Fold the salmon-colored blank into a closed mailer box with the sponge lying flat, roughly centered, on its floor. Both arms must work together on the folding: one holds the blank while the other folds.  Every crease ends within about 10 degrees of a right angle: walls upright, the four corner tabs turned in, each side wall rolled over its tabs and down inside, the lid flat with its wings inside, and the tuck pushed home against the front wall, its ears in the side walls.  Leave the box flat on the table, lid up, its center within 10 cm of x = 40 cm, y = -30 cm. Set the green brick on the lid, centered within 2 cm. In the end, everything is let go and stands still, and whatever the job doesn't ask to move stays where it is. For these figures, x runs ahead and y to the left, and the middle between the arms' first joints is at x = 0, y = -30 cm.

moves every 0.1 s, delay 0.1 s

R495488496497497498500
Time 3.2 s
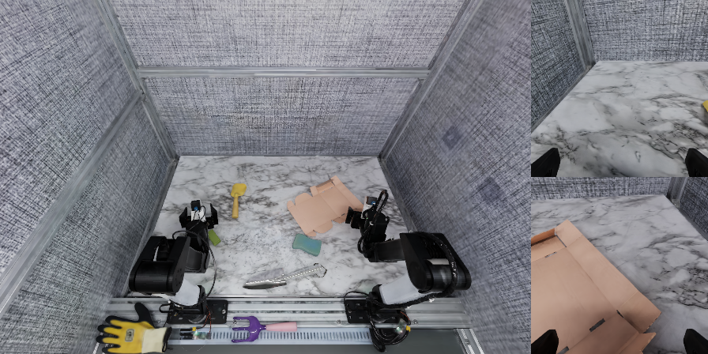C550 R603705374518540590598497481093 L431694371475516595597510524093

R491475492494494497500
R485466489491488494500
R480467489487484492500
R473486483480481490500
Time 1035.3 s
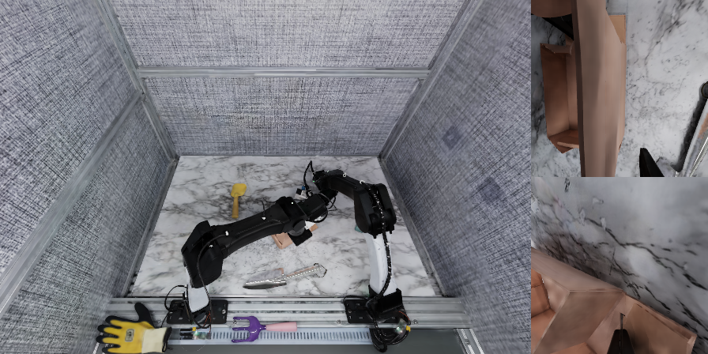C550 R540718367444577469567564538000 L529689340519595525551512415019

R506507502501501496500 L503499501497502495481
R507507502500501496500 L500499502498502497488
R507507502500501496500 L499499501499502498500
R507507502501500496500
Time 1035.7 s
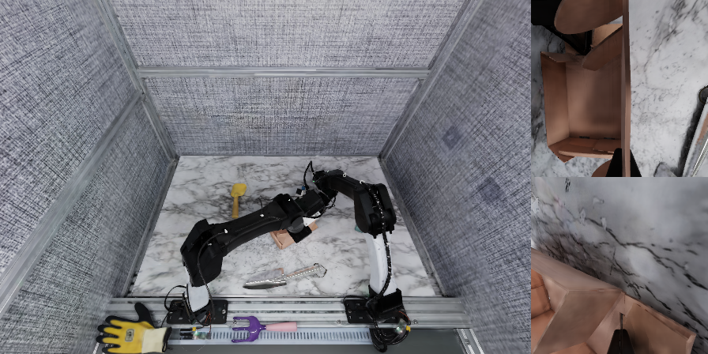C550 R540718367444577469567564538000 L529689341522595523550509414002

R507507503501501496500
R506507503501501496500
R506507503501500496500 L503500494506501503499
R506507503501500496500 L506501489513501507499
R507507503501501496500 L508503485519500511499
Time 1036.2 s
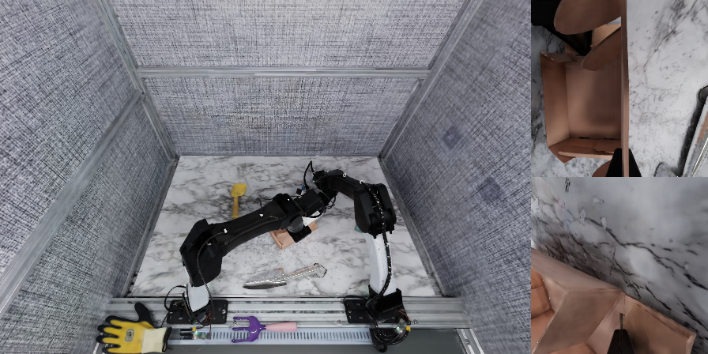C550 R540718367444577468567564538000 L530689340521594526550512414002

R507507503501501496500 L509504483524500513499
R506507503501501497500 L508505485524500514499
R506507503501500497500 L509507486524499514499
R507507503501501496500 L509509489525498514499
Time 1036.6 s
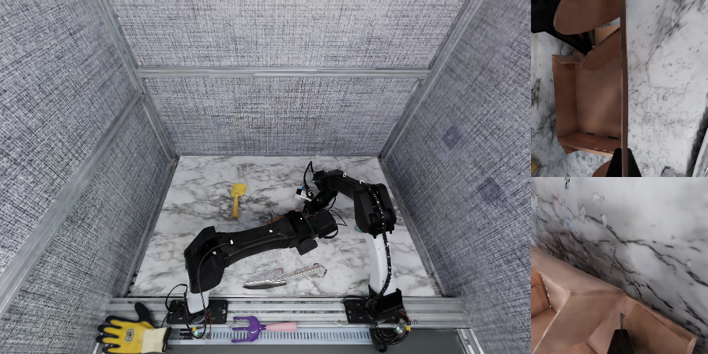C550 R540718366444576468567564537000 L532690334511588546544537418002

R507507504501501496500 L508510491526498514499
R506507504502500497500 L507511492525498513499
R506507504502500497500 L506511494523498512499
R506507504502501497500 L505510496521498511499
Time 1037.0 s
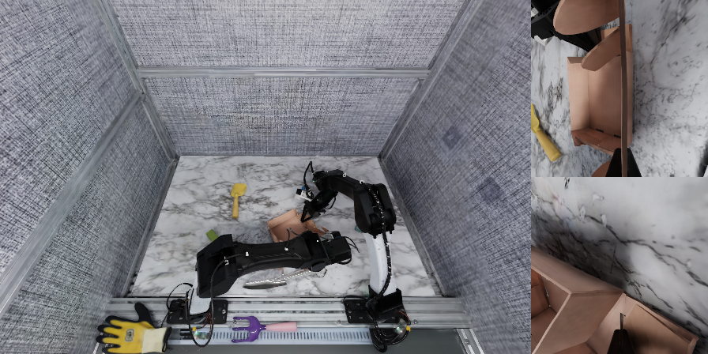C550 R540718366444576468567564537000 L535693330501577564538559429002

R506507504502501497500 L504507499515498508499
R507507504501501496500 L503506501514498507499
R507507503501500496500 L504506500513499507499
R507507503501501496500 L505507499514499508499
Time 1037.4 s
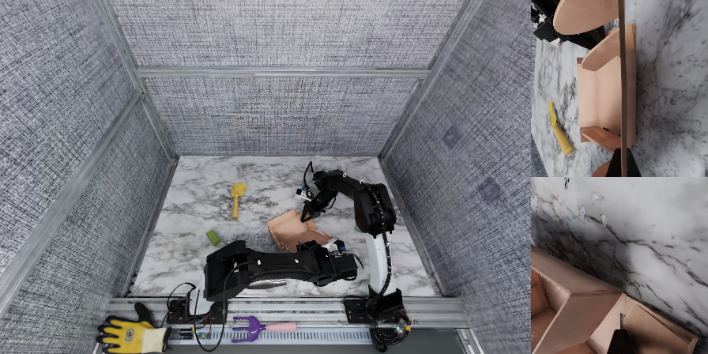C550 R540718366444576468567564537000 L535694328496569572534569436002

R506507504502501497500 L505508499515499508499
R506507504502501497500 L504507500513499507499
R507507504502501496500 L503505501510499505499
R507507503501500496500 L503503501507499503499
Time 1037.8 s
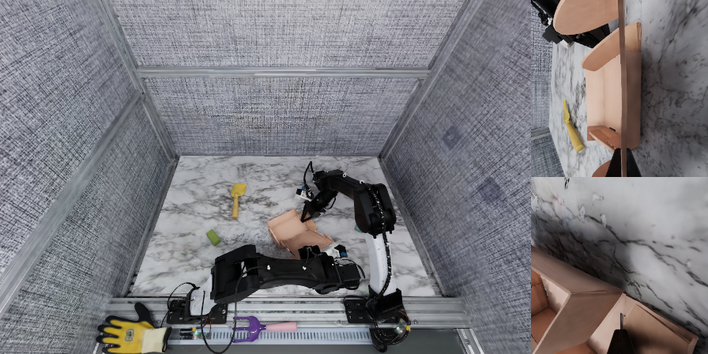C550 R540718366444576468567564537000 L536696328493561579530577443002

R507507503501501496500 L503502500505499502499
R507507504501501496500 L503502500505499502499
R506507504502501497500 L503502500505500502499
R506507504502500497500 L502502501504499502499
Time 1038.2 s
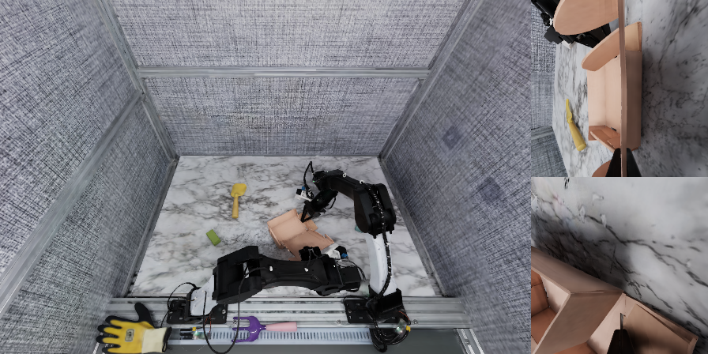C550 R540718366444576468567564537000 L536696328491559580529578445002

R506507504502500496500 L502501501
R507507503501501496500
R506507504501501496500
R506507504502500496500
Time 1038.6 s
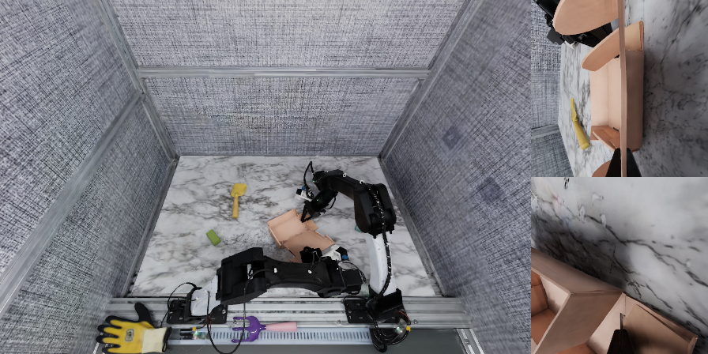C550 R540718366444576468567564537000 L536697328490558581527580447002

R506507504502500497500
R506507504502500497500
R506507504502501497500
R506507504502501496500
R507507503501500496500
R507507503501500496500
R506507504501500496500
R506507504502500497500
R506507504502501497500
R506507504502501497500
R506507504502500497500
R506507503501500496500
R506507503501500496500 L499496503495501496499
R506507504502500497500 L498492505490500493499
R506507505502501497500 L496490507485501490499
R506507504502500497500 L495488509481501487499
R506507504502500496500 L494488510480501487499
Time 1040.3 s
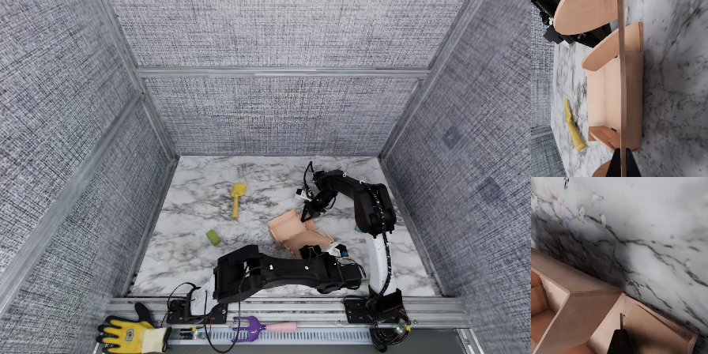C550 R540718366444576468567564537000 L536695329493566575533573439002

R506507503501500496500 L494489510480501488499
R506507504502501497500 L496492507486501491519
R506507504502500497500 L497495503492502494519
R506507504502500496500 L497495500495502497534
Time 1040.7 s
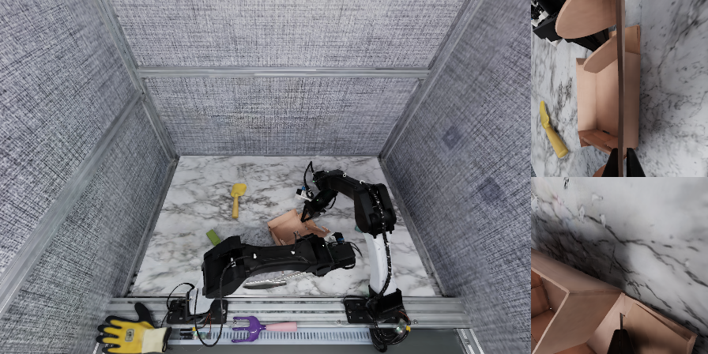C550 R540718366444576468567564537000 L536692333500575566542560432020

R506507503501500496500 L493494495495503501521
R506507503501500496500 L491492492495503503531
R506507504502500497500 L491489491495503503520
R506507504502500497500 L491488491496503503511
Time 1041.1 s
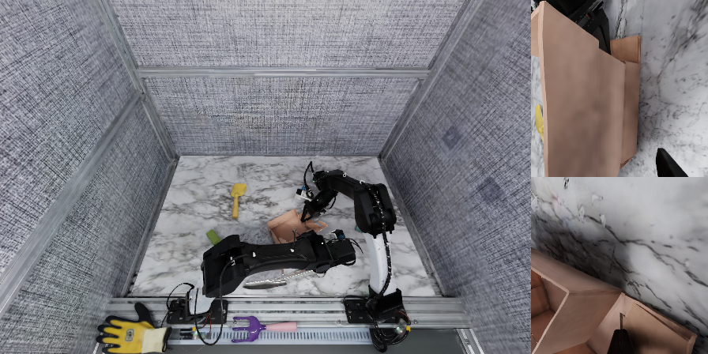C550 R540718366444576468567564537000 L538691333502575566543559431060

R506507504502500497500 L490490489496503504500
R506507504502500496500 L488493490495503504500
R506507504502500497500 L488493491495502504500
R506507504502500497500 L488494492496502504500
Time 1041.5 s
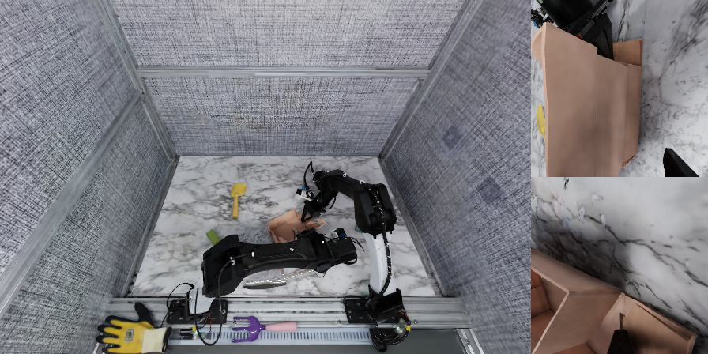C550 R540718366444576468567564537000 L538690333502575566543559431060

R506507504502500497500 L489494492496502504500
R506507504502500496500 L488496492496502504500
R506507504502500496500 L488496492496502504500
R506507504502500497500 L490496492496502503500
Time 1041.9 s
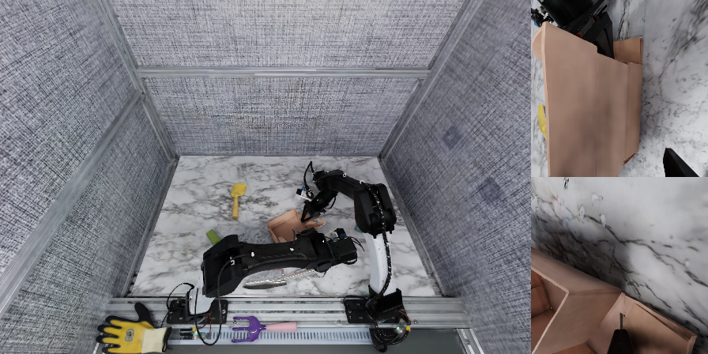C550 R540718366444576468567564537000 L537690333501576565542558431060

R506507504502500497500 L492496494497502502500
R506507504502500496500 L495499496498502502500
R506507504502500496500 L497502498
R506507504502501496500 L499505499
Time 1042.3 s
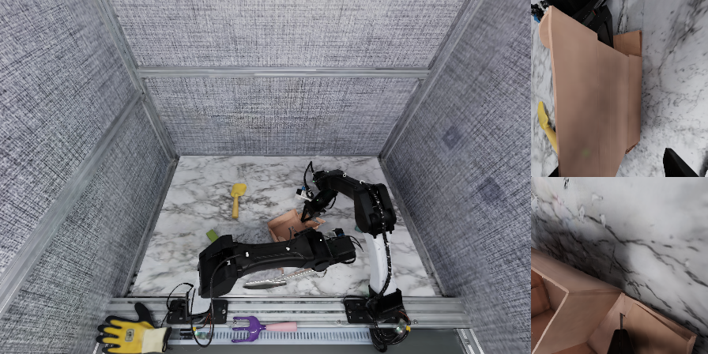C550 R540718366444576468567564537000 L535688331501578563541557429060

R506507504502500497500 L499505499
R506507504502500496500 L499504500
R506507503501500496500 L500504500
R506507503501500496500 L501503500
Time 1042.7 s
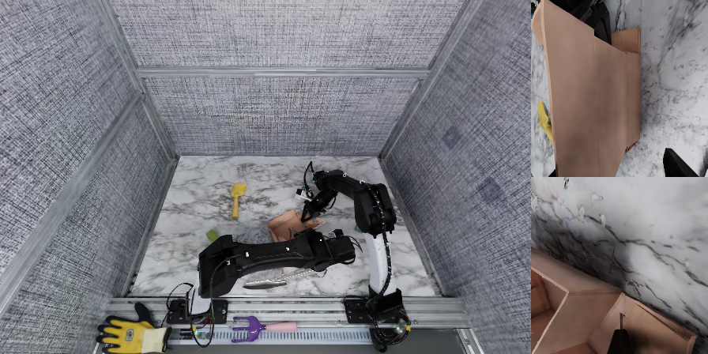C550 R540718366444576468567564537000 L535688331501578562540557428060

R506507504502500497500 L501502500
R506507504502500497500 L501502500
R506507504502500497500 L501502500
R506507504502500497500 L501502501
R506507504502500497500
R506507504502500497500
R506507504502500496500
R506507504502500496500
R506507504502500497500
R506507504502500497500 L499500503497500498500
R506507504502500496500 L497498506493500496500
R506507504502500496500 L496496508490500494500
R506507504502500496500 L494492510489499492500
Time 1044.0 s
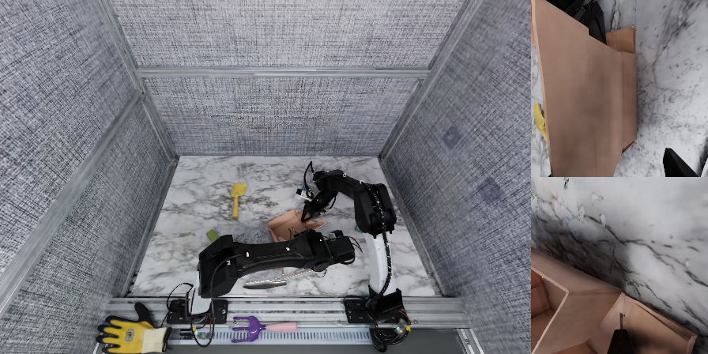C550 R540718366444576468567564537000 L535690331502581559540553425060

R506507504502500497500 L496489507492500493500
R506507504502500497500 L497486505492501492500
R506507504502500496500 L498485504492501491500
R506507504502500496500 L497486505492500492500
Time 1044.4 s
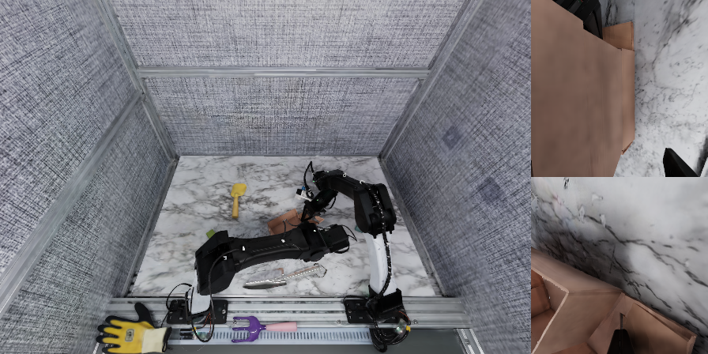C550 R540718366444576468567564537000 L533690333505586551542545421060

R506507504502500497500 L496485507492500491500
R506507504502500497500 L497486506492501491500
R506507504502500496500 L498485505492501491500
R506507504501500496500 L499485503495501493500
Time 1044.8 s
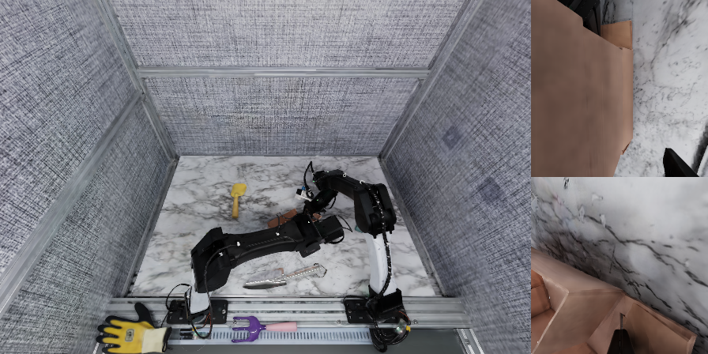C550 R540718366444576468567564537000 L532689336508589544545536419060

R506507504502500496500 L500487501497501494500
R506507504502500497500 L501487500499501495500
R506507504502500497500 L501486501499501495500
R506507504502500497500 L501486502500500495500
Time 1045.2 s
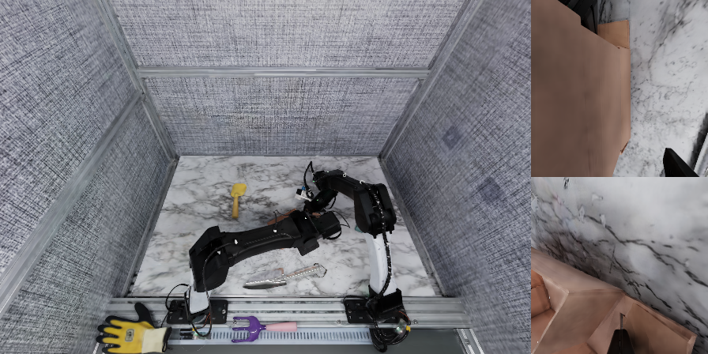C550 R540718366444576468567564537000 L532689335509590542545534417060

R506507504502500497500 L500486502500500495500
R506507504502500496500 L500487503501500496500
R506507504502500496500 L500490502
R506507504502500497500 L501496501
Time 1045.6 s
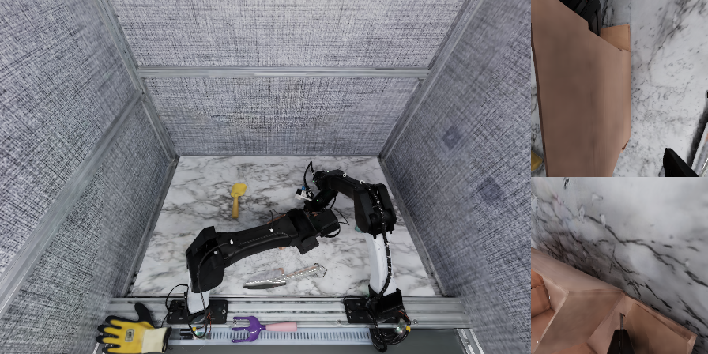C550 R540718366444576468567564537000 L532686336512590542546532417060

R506507504502500497500 L502499501
R506507504502500497500 L502500501
R506507504502500496500 L502500501
R506507504502500496500 L502500501
R506507504502500496500 L502500501
R506507504502500497500
R506507504502500497500
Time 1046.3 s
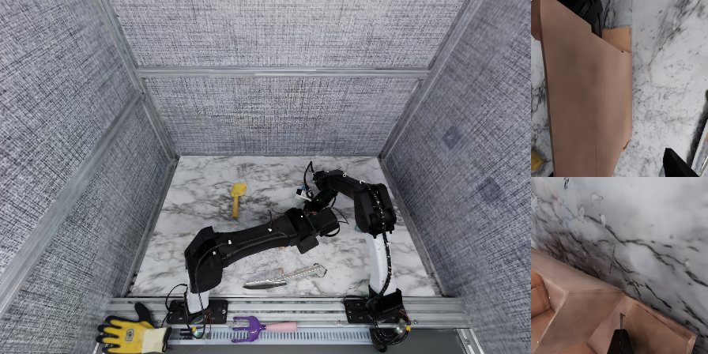C550 R540718366444576468567564537000 L532686336513590542546532417060

R506507504502500497500
R506507504502500496500
R506507504502500496500
R506507504502500496500
R505507504504499492500 L502503497503500503500
R503507504506498487500 L503504495507500505500
R503507504508498482500 L504506493510500507500
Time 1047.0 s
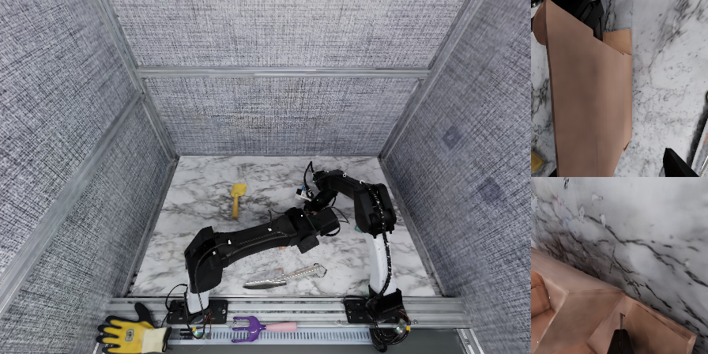C550 R540718366445577468567564538000 L532685336513589544546534418060

R504507504510498479500 L505508490512499508500
R504507504510498478500 L502508493509498506500
R504507504510499478500 L499506499506497504500
R504507504509500479500 L496504503504497503500
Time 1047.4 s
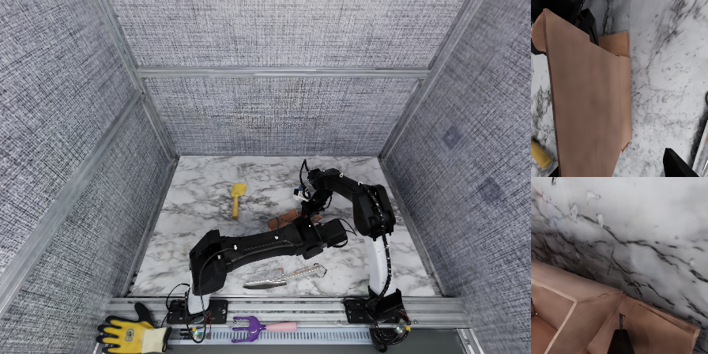C550 R540718366461588473576548544000 L535686333510586550542542420060

R504507504509500479500 L496504502503497503500
R504507504507501485500 L496505501502498503500
R503507504504502490500 L497505501502498503500
R503507503502502495500 L495502504497498500500
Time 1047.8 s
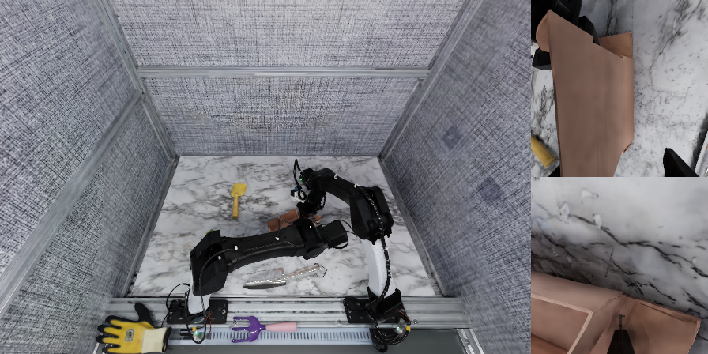C550 R540718366475594478581533549000 L534686333509585552543544421060

R503507503502502496500 L493498507491499496500
R503507503501502497500 L491494509487500493500
R503507503501502497500 L491491511484500491500
R503507503501502497500 L493486507483502489500
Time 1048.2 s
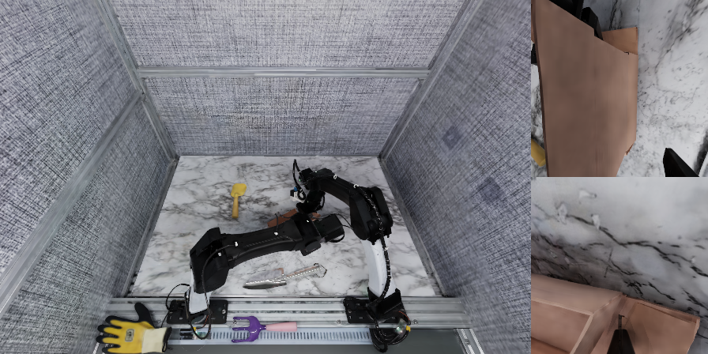C550 R540718366476595479581532549000 L531688338508589545548536420060

R503507503501502497500 L496482503482504488500
R503507503501502497500 L498483497487505490500
R503507503501502498500 L497483496487506490500
R503507503501502498500 L497484494488506491500
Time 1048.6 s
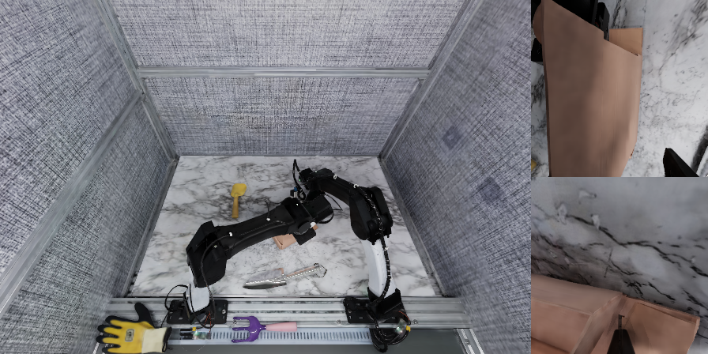C550 R540718366476595479581532549000 L530687342515593534552522417060

R503507503501502498500 L496484497488506491500
R503507503501502498500 L497483497492505492500
R503507503501502498500 L498484495492505492500
R503507503501502498500 L499485494491505492500
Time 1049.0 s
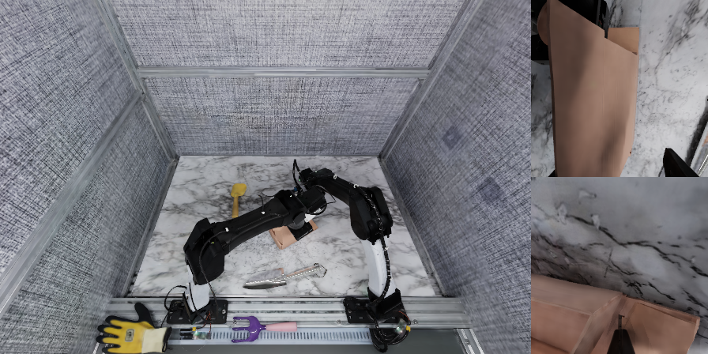C550 R540718366476595479581532549000 L529686343519595526553512416060

R503507503501502498500 L498483497490504491500
R503507503501502498500 L497483499491504491500
R503507503501502498500 L498487496493504493500
R503507503501502498500 L500490492495505495500
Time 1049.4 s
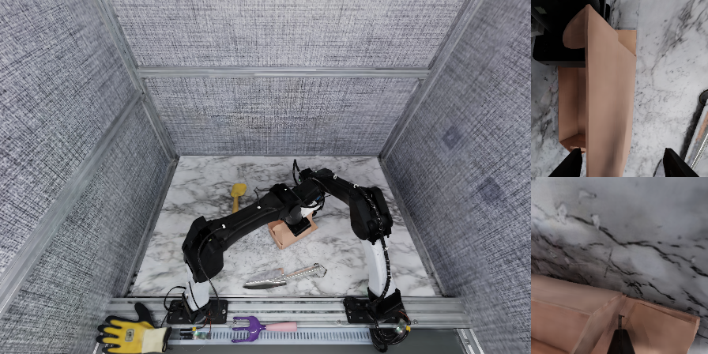C550 R540718366476595479581532549000 L528684346524595520554504416060

R503507503501502498500 L502490490497505496500
R503507503501502498500 L502490491497505497500
R503507503501502498500 L501490492498505497500
R503507503501502498500 L501490492498504497500
